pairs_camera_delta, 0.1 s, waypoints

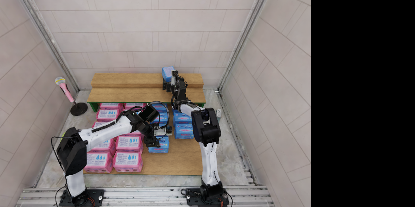R 100 -165 981, -22 -73 65, -98 17 -14, 92. L 15 196 793, 50 56 66, 3 -77 63, 73. Camera 860, -1 -64 -77

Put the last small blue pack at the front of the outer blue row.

R: rotation rx=+0.1 ry=+0.2 rz=-0.2 | L: position x=+0 y=+1 z=+0 rotation rx=-0.5 ry=-0.4 rz=-0.2 grip=+1
